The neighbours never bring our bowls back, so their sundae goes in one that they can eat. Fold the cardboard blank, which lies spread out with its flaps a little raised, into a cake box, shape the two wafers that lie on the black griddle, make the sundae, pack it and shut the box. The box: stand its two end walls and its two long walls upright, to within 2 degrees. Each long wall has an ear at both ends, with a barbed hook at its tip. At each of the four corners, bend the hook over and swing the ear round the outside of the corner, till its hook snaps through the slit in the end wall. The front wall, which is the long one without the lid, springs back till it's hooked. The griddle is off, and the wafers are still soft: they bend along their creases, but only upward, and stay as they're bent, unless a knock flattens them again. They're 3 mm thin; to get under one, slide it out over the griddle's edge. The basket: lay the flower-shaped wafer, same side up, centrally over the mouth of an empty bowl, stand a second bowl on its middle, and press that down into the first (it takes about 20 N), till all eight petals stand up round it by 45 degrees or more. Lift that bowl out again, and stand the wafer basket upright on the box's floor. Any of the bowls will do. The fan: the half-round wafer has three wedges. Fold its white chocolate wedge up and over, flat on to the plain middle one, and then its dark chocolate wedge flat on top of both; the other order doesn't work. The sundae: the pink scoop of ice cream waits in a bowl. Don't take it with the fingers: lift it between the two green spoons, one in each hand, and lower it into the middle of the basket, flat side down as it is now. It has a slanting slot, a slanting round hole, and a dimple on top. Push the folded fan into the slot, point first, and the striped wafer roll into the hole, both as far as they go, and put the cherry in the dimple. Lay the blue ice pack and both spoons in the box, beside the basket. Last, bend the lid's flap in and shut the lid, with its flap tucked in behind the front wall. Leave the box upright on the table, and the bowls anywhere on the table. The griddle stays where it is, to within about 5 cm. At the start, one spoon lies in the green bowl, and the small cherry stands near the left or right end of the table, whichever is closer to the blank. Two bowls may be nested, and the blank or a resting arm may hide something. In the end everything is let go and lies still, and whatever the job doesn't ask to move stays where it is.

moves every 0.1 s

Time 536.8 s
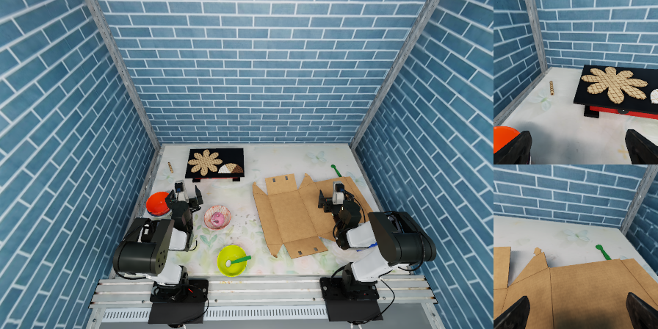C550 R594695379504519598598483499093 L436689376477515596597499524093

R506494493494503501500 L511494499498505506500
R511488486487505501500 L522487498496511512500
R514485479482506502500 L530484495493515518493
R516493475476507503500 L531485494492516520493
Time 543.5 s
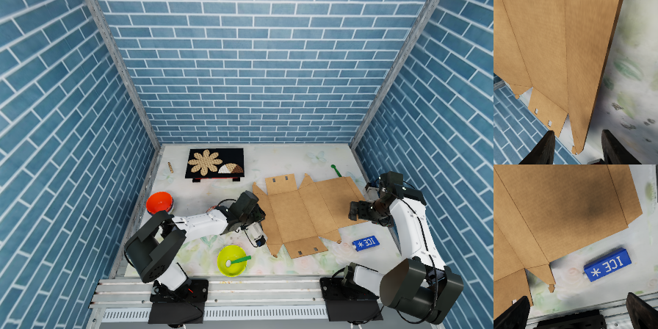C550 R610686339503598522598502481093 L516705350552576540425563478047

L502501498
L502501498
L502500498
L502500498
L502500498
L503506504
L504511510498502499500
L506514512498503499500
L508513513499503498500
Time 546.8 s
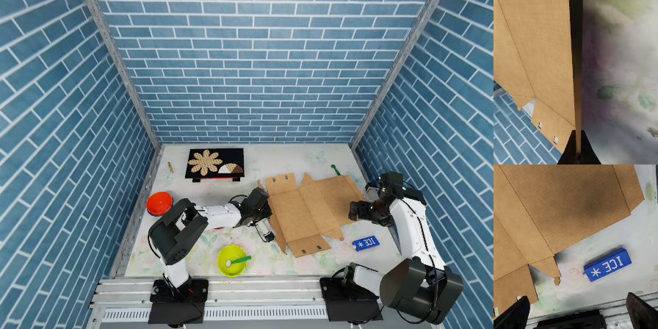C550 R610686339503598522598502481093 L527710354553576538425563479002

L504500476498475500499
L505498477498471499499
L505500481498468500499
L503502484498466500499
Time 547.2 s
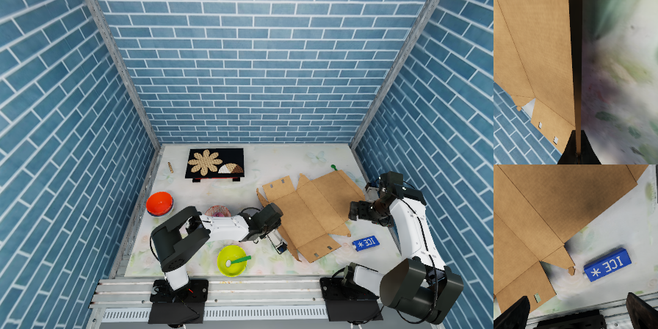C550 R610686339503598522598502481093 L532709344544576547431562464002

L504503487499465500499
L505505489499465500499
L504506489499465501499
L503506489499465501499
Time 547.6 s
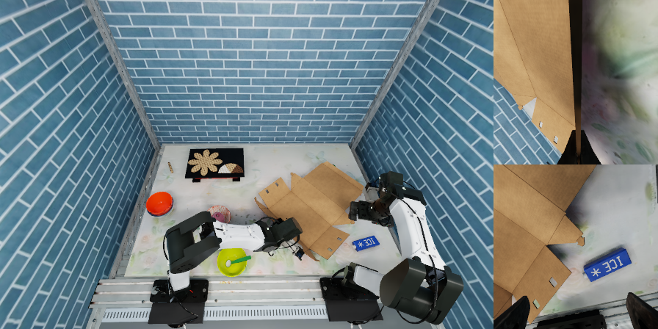C550 R610686339503598522598502481093 L540709338531576556444563446002

L500508489503466499499
L498510488507468497499
L497511489511469495499
L501509490513470494499
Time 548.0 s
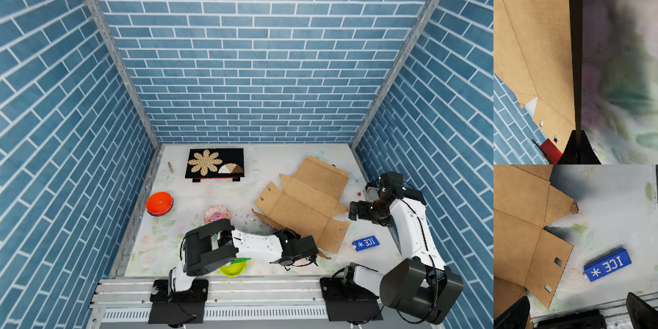C550 R610686339503598522598502481093 L544710333519573565458566438002

L504507493513472493499
L503506495513474494499
L500505496511478495499
L498505498510481497499
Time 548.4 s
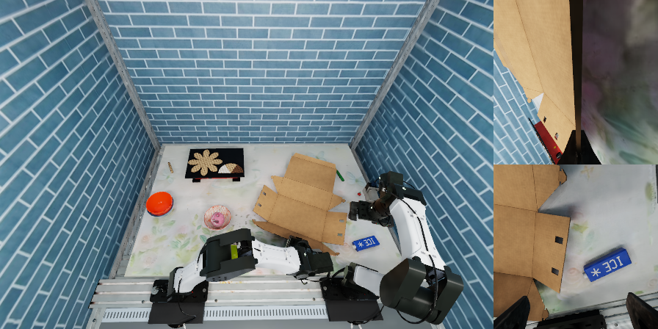C550 R610686339503598522598502481093 L549712329508564576476576439002

L496505499508485498499
L496505499508487499499
L496505499507488499499
L497505498507489500499
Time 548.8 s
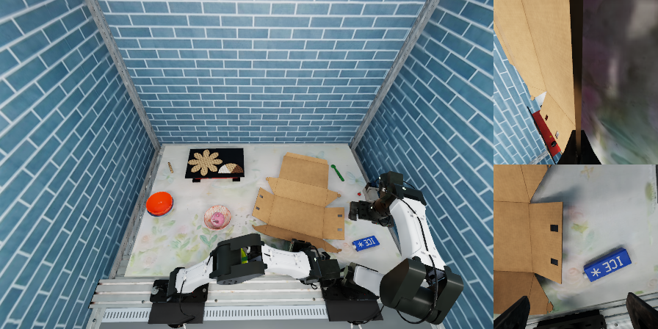C550 R610686339503598522598502481093 L551713328501559580485580441002

L497505498507490500499
L495504499506493501499
L493504501504495501499
L492503502503496501499
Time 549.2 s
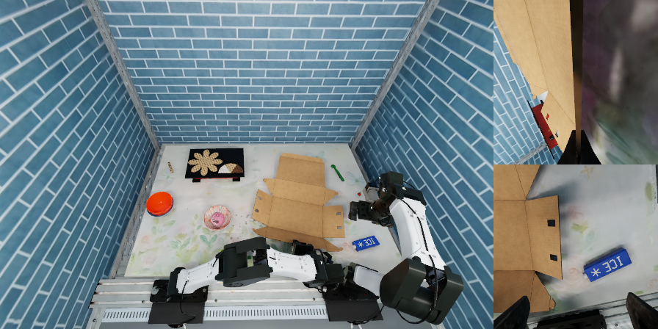C550 R610686339503598522598502481093 L552713327496557582489582443002

L494503502503497501499
L495503502503498501499
L495503502503498501499
L495504502503498501499
L495504503503498502499
L495504502503498502499
L495504502503498502499
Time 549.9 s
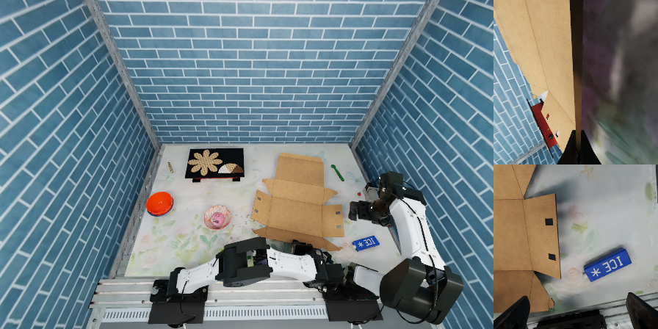C550 R610686339503598522598502481093 L552713327496557582490582443002

L495504502503498501499
L496504502503499501499
L496504502503499501499
L495504502503499502499
L495504502503499502499
L495504502503499502499
L495504502503499502499
L495504502503499502499
L495504502503499502499
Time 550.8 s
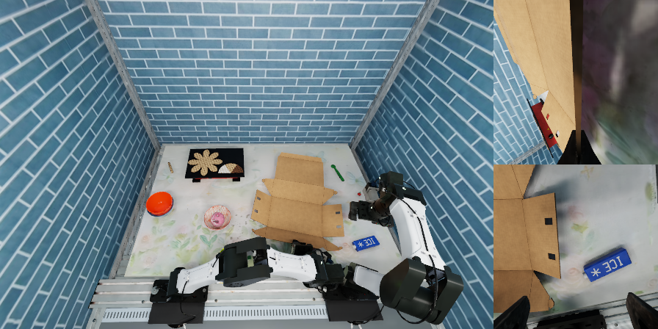C550 R610686339503598522598502481093 L552713327496556583490582444002

L495503502502499502499
L496503502
L497502501
L497501501
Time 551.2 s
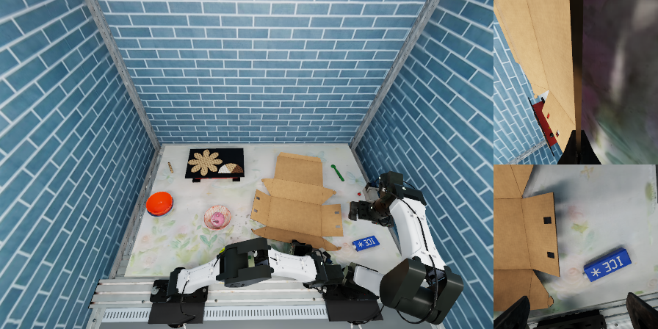C550 R610686339503598522598502481093 L551714328495555584490583445002

L497501501
L498501501
L495502501500499502521
R499501500 L493503502501499502521
L494503502501499502515
L495503502
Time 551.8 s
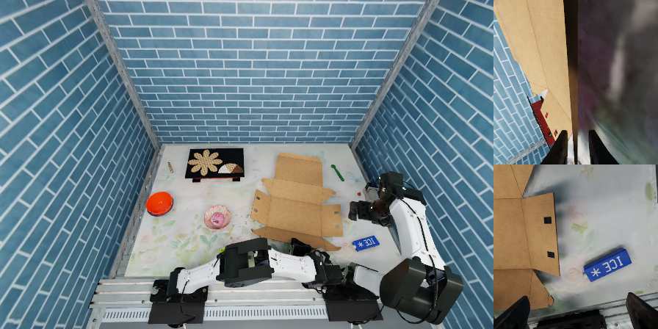C550 R610686339503598522598502481093 L550715328494555584491583445022

R500500500 L499494493
L501487484500500501500
L502476478500501500500
L502466475499501498500
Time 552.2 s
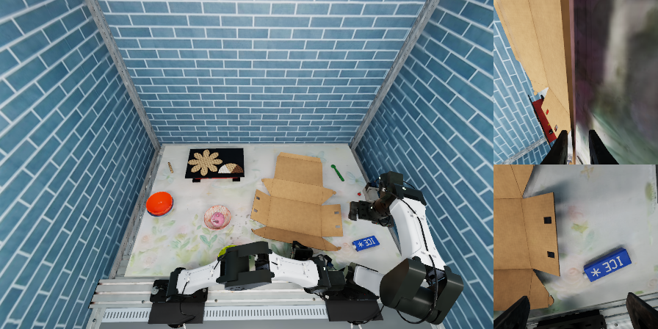C550 R610686339503598522598502481093 L551713324494554584491583445022

L492460482
L483453489499499501500
L476446499494492497500
L473442506490486492500
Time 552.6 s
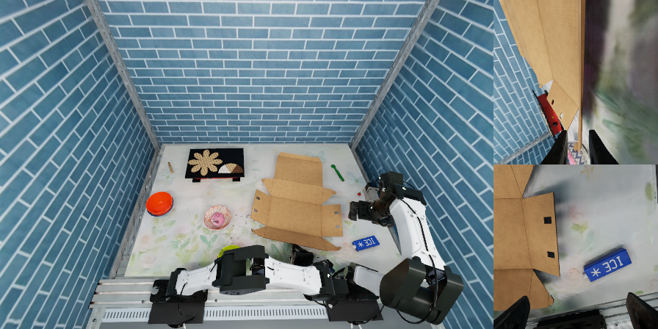C550 R610686339503598522598502481093 L548706319493554584489583445022

L479453506490488492500
L476459510488485491496
L472463510486483491500
L469465510484480489495
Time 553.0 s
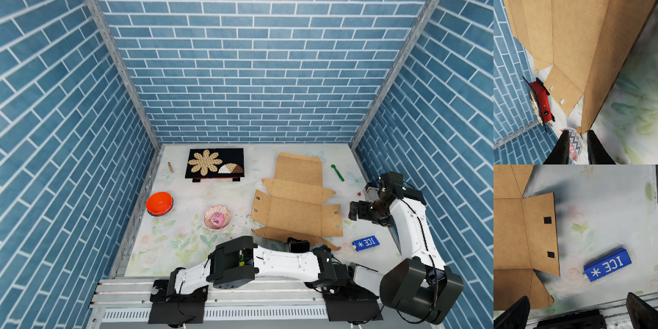C550 R610686339503598522598502481093 L542696322485563576506577437018

L468463510483478486500
L467465508483478486495
L467470505483478486500
L466478502483479487500
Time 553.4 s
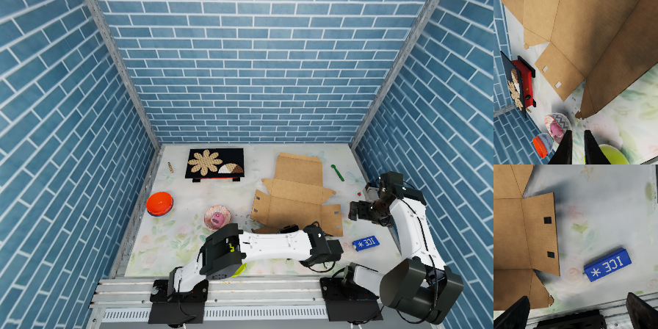C550 R610686339503598522598502481093 L534689327478575562530566431013

L465484501483478488500
L466488501484479487500
L469490501484479487500
L471492501485479486495
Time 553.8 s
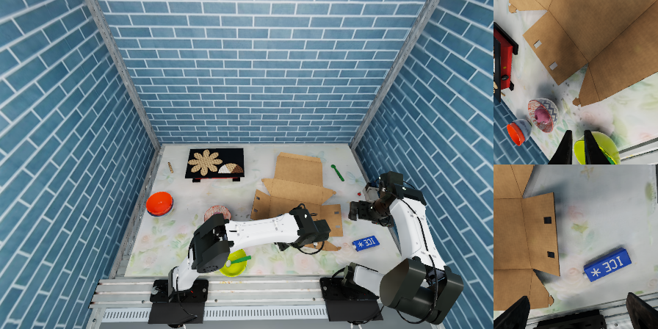C550 R610686339503598522598502481093 L525688330474585546552553433011

L474493501486479484495
L474496501486479484500
L476497501486479483500
R494509489497500501472 L480499501487479483500
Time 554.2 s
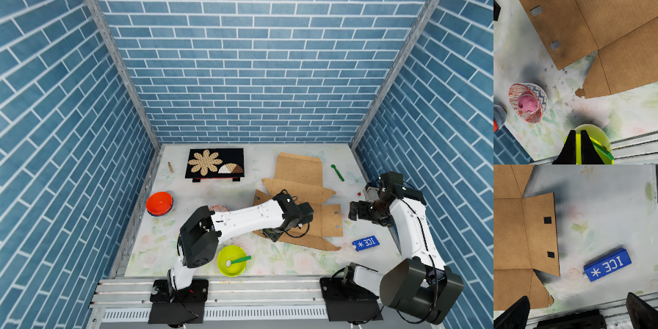C550 R610686339503598522598502481086 L515689333474592530572539442006

R489518478494500501472 L483501501488480483500
R488520475493500501485 L489499499491486485500
R488524471491500501471 L489502499491485484495
R489525470490501501471 L487504501491484483495
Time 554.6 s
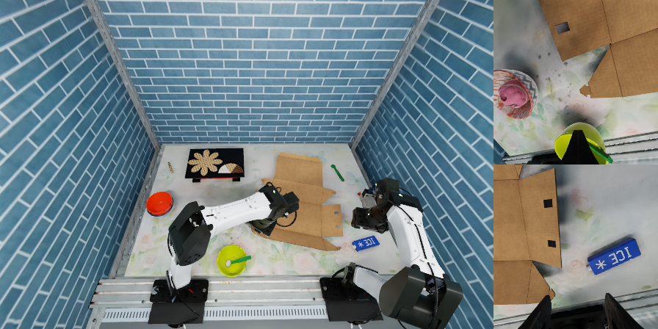C550 R608689334501598519598502482052 L510692334478596519583528452000

R488528467489501501460 L485509503490482482500
R489526468490501501472 L487509504491483483500
R491522472491501500484 L493507503493486484500
R495515480493501500500 L502500500496492486500
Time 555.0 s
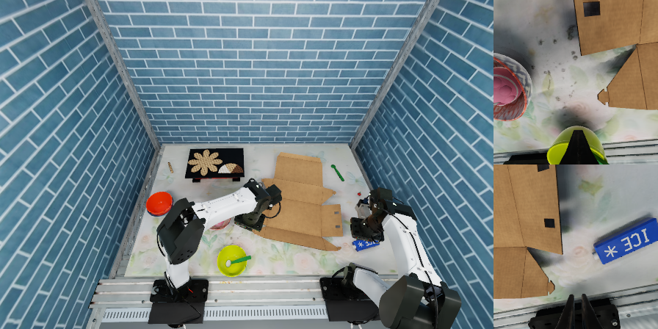C550 R604697326499599512598503481008 L502699336486599506594515469000

R495513483493501500492 L504499500497495487500
R496512483493501500492 L504498501498496488500
R495514482493501500500 L501499502498496490500
R495513482493501500500 L501498502498496491500
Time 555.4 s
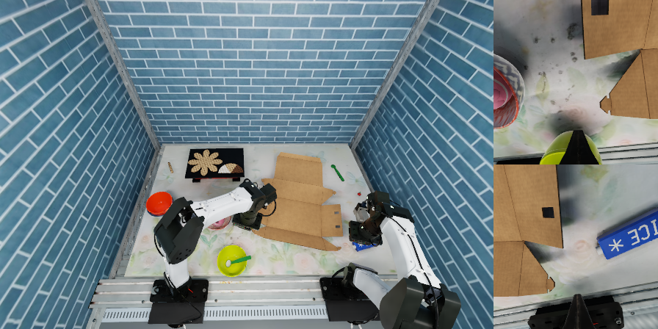C550 R603699324499600510598503481000 L502702337490600503596510474000

R496512483493501500500 L502497502498497491500
R496511484493501500500 L502498501498497491500
R496511484493501500500 L500498501498497492500
R496510484494500500500 L500498501499497492500
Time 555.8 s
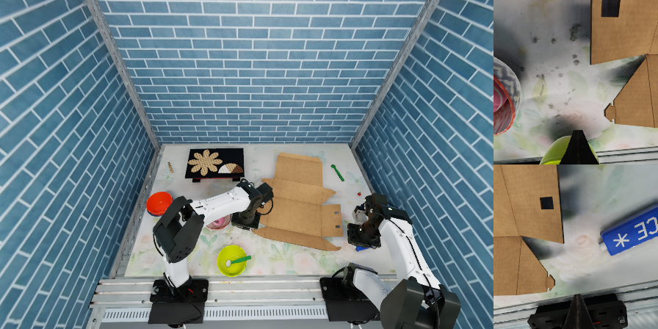C550 R601701321498600507598504480000 L501705338494600500597506478000

R497509486494500500500 L502494500499498493500
R498507487495500500500 L503492500500499493500
R498506489495500499500 L504489499500500494500
R498506489495500499500 L504489499500501494500
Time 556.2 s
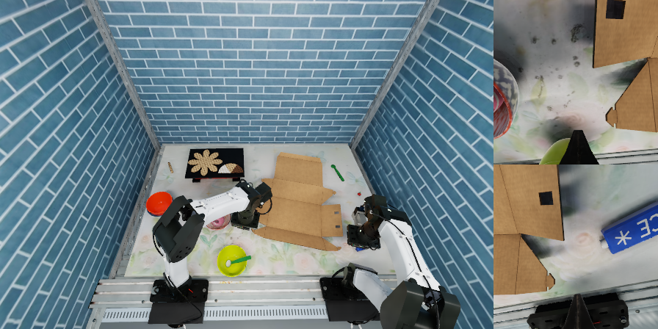C550 R601701321498600507598504481000 L501706338495600500598505480000

R499506489495500499500 L503489499500501494500
R500506489495501500500 L503489499500501494500
R500506489495501500500 L502489499500501495500
R500506489495500499500 L502489499500501495500
R499506489495500499500 L502489499500501495500
R499506489495500499500 L502489499500501495500
R500506489495501500500 L502489499500501495500
R500506489494500500500 L502489499500501495500
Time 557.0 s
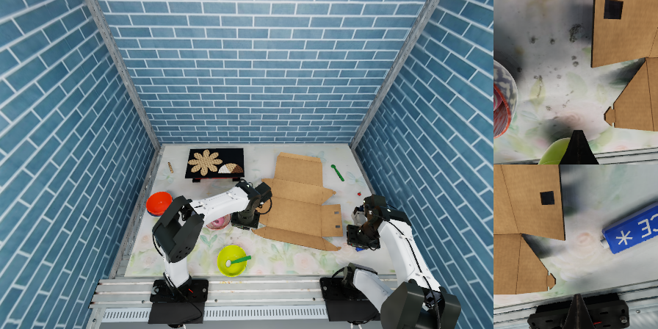C550 R601701321498600507598504481000 L501705338496600500598503480000

R500506490495500499500 L501490499500501495500
R499506490495500500500 L501493499500501497500
R500506490495500500500 L500497498
R500506490495500499500 L500501498
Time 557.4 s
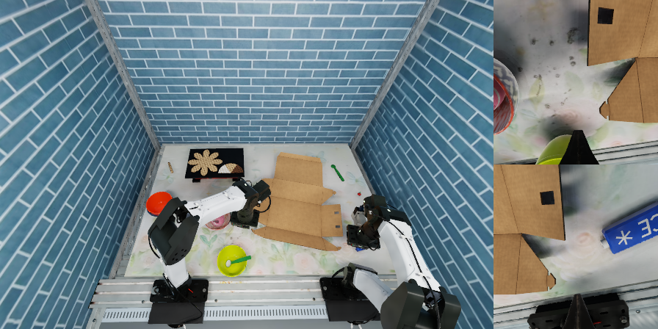C550 R601701321498600507598504481000 L502703338500600500598500481000

R499506490495500499500 L500501498
R500506490495500500500 L499501498
R500506490495500500500 L499501498
R500506490495500499500 L499501498
R499506490495500500500 L499501498
R500506490495500500500 L499501498
R500506489494500500500 L499501498
R499506490495500500500
R499506490495500500500
R499506490495500500500
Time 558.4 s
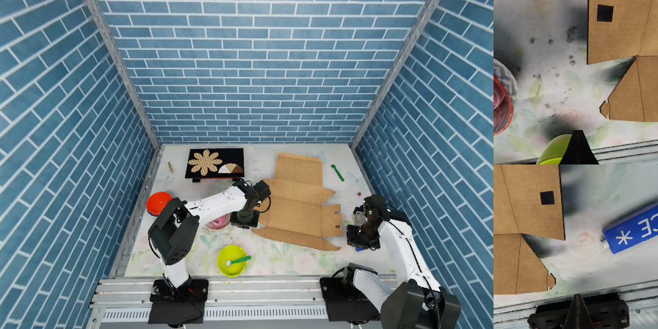C550 R601701321498600507598504480000 L502703338500600500598500480000

R500506490495500499500
R500506490494500499500
R500505491495500499500
R500504492496500500500
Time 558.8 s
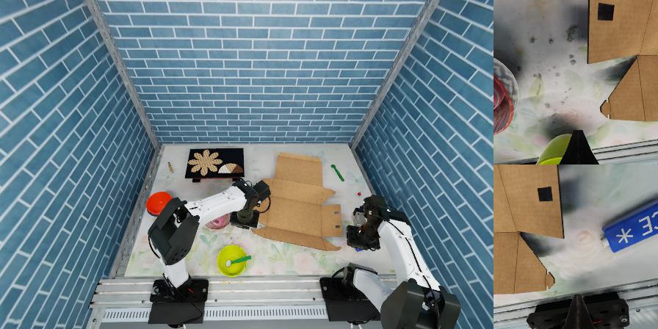C550 R601702320498600506598503480000 L501703338500600500598500480000

R500504492496500500500
R500504492496500500500
R500516490494500499500 L500512500499501501500
R500527487492500499500 L499524500498501502500
R500534489492500499500 L500532502
R502532495495500498500 L503535504
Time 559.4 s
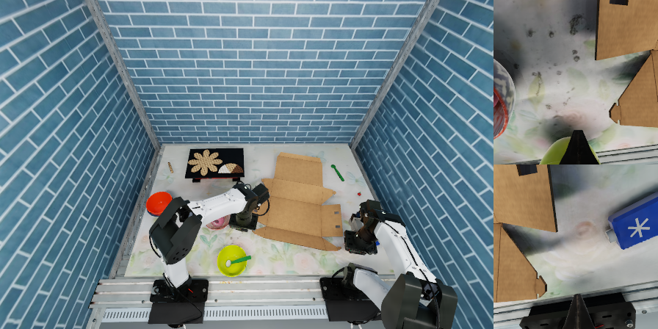C550 R600709316497600498598503480000 L500708336497600497598502479000

R503528502 L505535506
R503527504 L505534508
R503519503 L505524508
R503511502 L505516507
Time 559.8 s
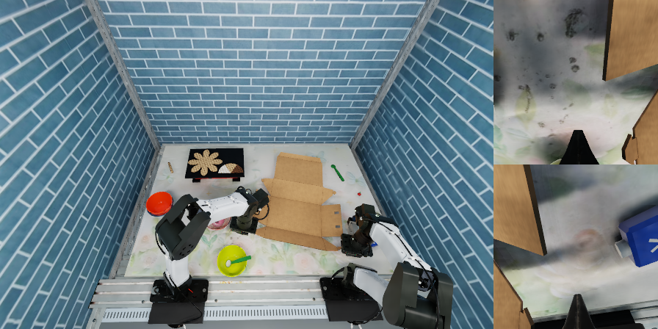C550 R600716316497600498598502480000 L500716337497600497598502478000

R496500506502501498500 L515505505502500498500
R489494508502501498500 L524500502
R484493507 L528498500
R483492507 L530498500
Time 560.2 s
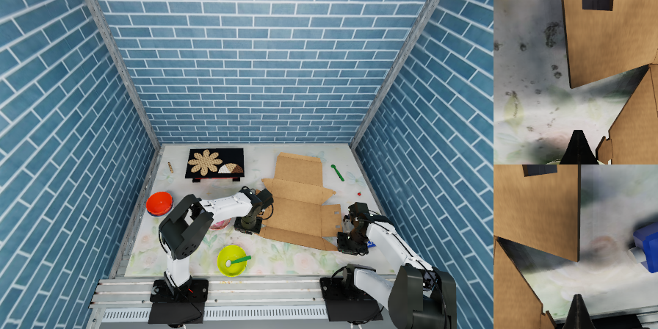C550 R596716319498600500599502483000 L506715337500600500597500477000

R484493505500504498500 L525499498
R483493503499504499500 L521500497
R484493502499504499500 L521500497
R484493502498504498500 L521500496
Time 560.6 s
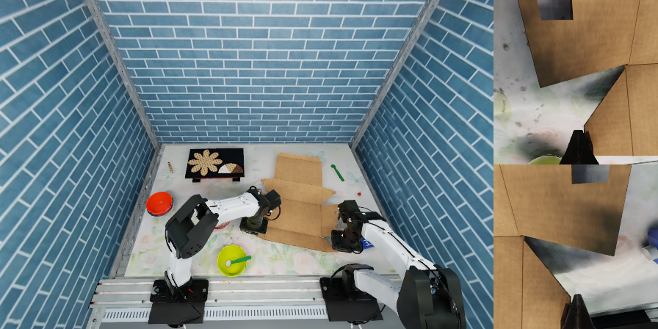C550 R592714320500600501599500484000 L510713336498600499597502477000

R487495502499504500500 L520501499
R489496503500504502500 L521502500500499497500
R503499499501504504500 L509501506501499494500
R515500494501503504500 L495501510502499493500
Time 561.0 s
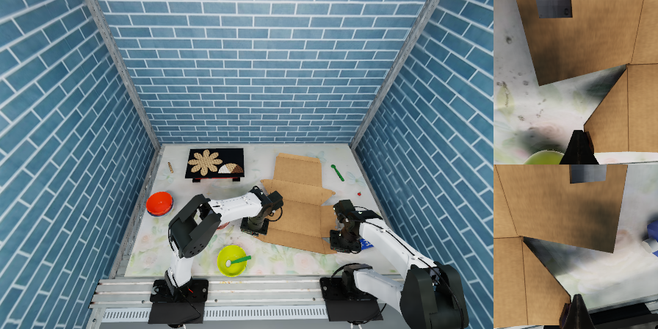C550 R592714319503600499598497480000 L510713335494600498597506478000

R521485496502501504500 L490486512502499492500
R521472497502498502500 L486468514503499494500
R515463510501494501500 L495458528506500496500
R512459524503494500500 L501458536508501499500
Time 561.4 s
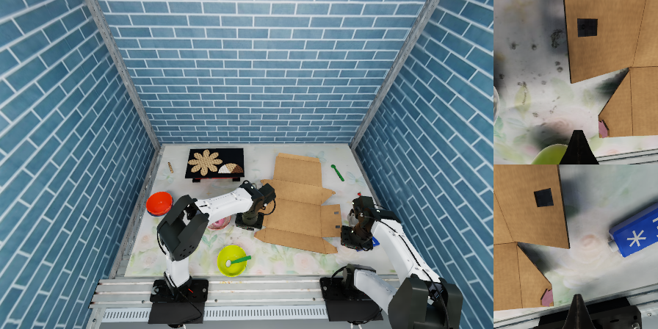C550 R599705323502600505597500476000 L507705340500600501598500479000

R510474532504495499500 L505473545510501499500
R510490535506496499500 L503490547511501501500
R511500537508497498500 L502505547510501502500
R510500534508498498500 L503510539508501502500
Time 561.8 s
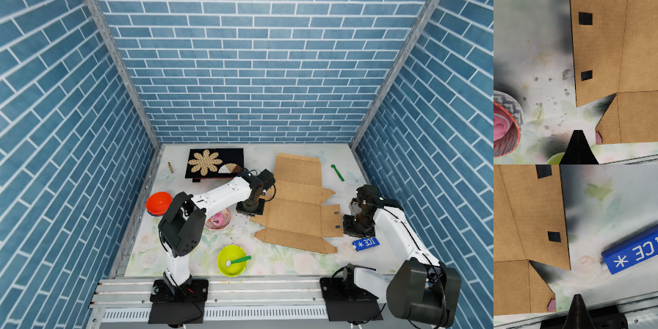C550 R602702332502600509598500479000 L507700352502600509598500479000

R511498541511499498500 L507507544510501500500
R512497547513499498500 L510503549513501499500
R514498552514499498500 L512503557515500498500
R511498541511499498500 L509504546512500499500
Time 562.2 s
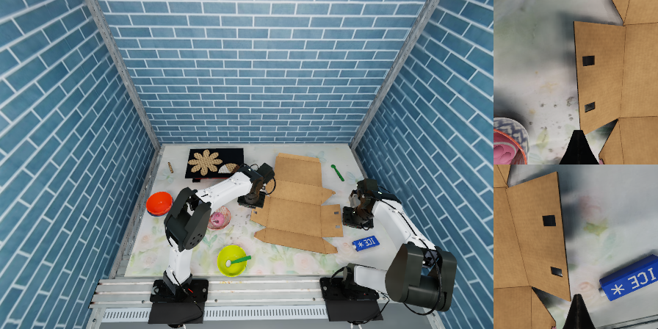C550 R605702343504598517598500479000 L509701363503598518598501478000

R511497543512499498500 L509505547512500499500
R511496546513499498500 L509504550513500498500
R513497553515499498500 L511503558515500497500
R511497542512499498500 L509503547512499498500
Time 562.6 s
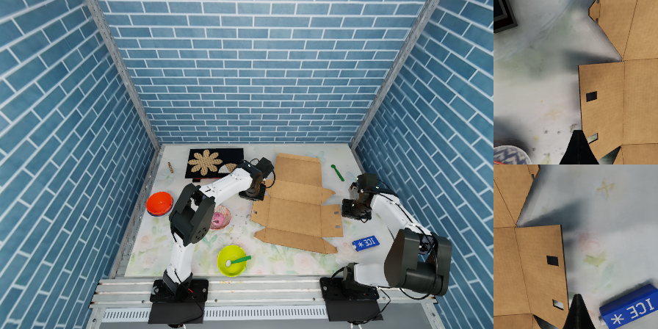C550 R608703354505596526598500479000 L510701374505596526598501478000

R511496543513499498500 L509503548512500498500
R512495547514499498500 L510503551513500498500
R514496554515499498500 L511503558515500498500
R511496544512499498500 L508503548513499498500
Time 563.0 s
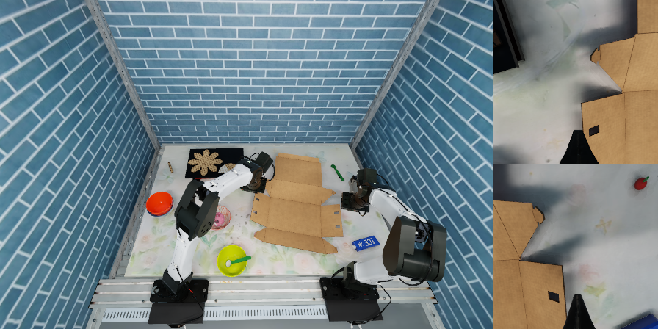C550 R611704365507594534598501480000 L512702385507594535598501478000

R511500543512499498500 L508508547512499499500
R512504545513499498500 L510512548512499498500
R512507545512499498500 L511514550513499498500
R511512540510499498500 L509520544510499498500
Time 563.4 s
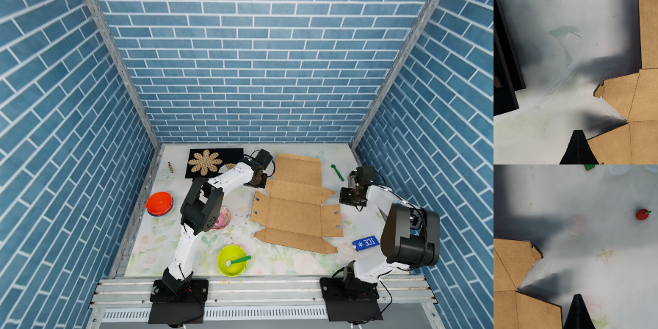C550 R613707373507591540598501480000 L514704394508591541598501478000

R508511535509499498500 L507521537508500498500
R507511531507499499500 L509519533506500498500
R506508526506499499500 L508515528506500498500
R505506523506499499500 L508514524505499498500
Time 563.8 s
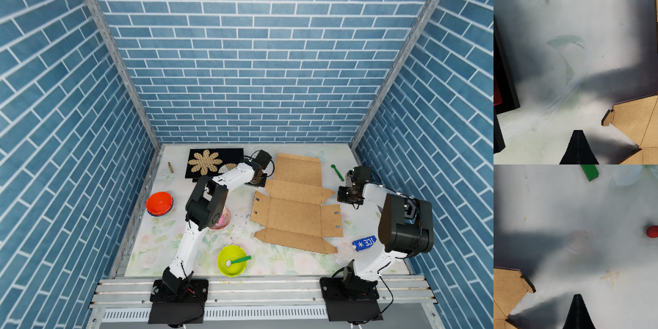C550 R614713380508590543598501480000 L514711400508590542598502478000

R504504520506499499500 L507513521505499498500
R503504519506499499500 L506512520504499497500
R502505517505499499500 L505512520504499497500
R502505516504499499500 L505512519504499497500
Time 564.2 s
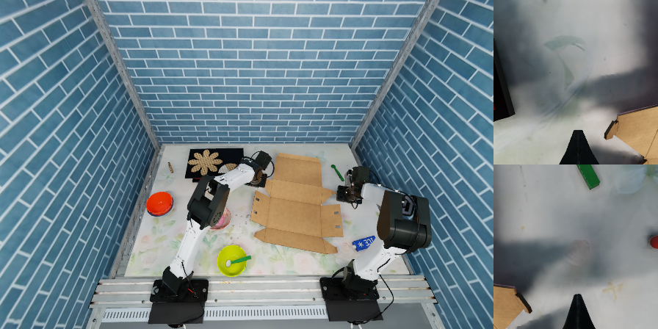C550 R615715382508589545598501480000 L515714402508590543598502478000

R501506515504499499500 L505512519504499497500
R501506515504499500500 L506513518504499497500
R502504513504499500500 L506511517504499498500
R501501511504500500500 L506508516504499498500
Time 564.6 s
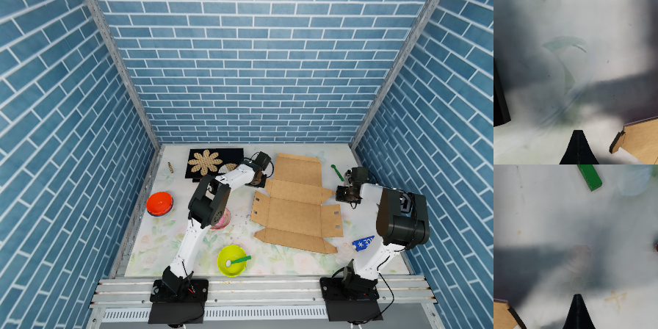C550 R615717384508589546598501480000 L515716403508590543598501479000

R500499510503499500500 L505505515504499498500
R500500509 L505504515504499498500
R501500508 L505504514504499498500
R500500508 L505504514504499498500
R500500508 L505504514503499498500
R500500508 L505505514503499498500
